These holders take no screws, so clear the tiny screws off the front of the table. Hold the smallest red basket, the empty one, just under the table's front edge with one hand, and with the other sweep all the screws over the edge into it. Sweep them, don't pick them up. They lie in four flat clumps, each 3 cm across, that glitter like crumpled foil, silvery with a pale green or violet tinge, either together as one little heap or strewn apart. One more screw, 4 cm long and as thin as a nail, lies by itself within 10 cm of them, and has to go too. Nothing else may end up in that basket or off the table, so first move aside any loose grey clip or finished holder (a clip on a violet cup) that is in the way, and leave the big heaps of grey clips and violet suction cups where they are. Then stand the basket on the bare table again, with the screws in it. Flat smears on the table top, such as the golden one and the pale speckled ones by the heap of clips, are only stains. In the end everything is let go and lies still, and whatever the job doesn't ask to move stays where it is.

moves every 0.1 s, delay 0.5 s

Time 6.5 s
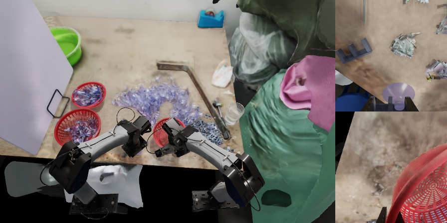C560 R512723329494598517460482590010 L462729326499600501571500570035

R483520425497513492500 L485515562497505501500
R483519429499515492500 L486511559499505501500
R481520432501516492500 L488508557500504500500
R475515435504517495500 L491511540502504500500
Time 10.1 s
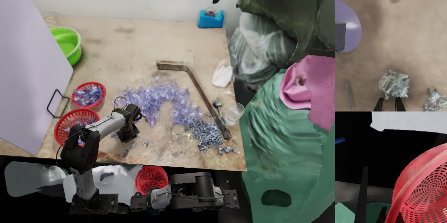C560 R486762276497598519472481594010 L450739344497600499579503561014

L505498497
L504498497
L503498498
L501498499
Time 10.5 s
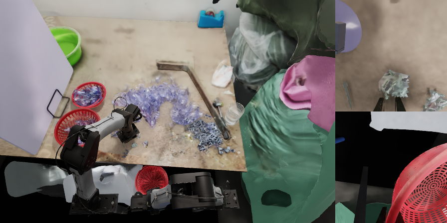C560 R486762277497598519472481594010 L450739344497600500579503561014

hold
hold
hold
hold
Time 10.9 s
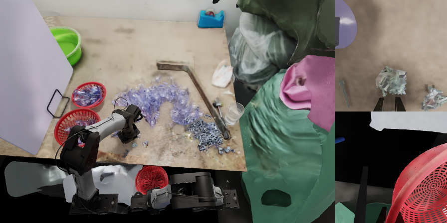C560 R486762277497598519472481594010 L451739343498600500580502561014

hold
hold
L499498501
L500498502
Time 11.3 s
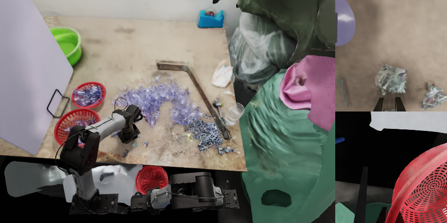C560 R486762277497598519472481594010 L451739343498600500579502561014

L500499502
L500499502
L499499502
R506500499 L499500500500496500500
R513500499 L499502498500491500500
R511500499 L504501494500492500500
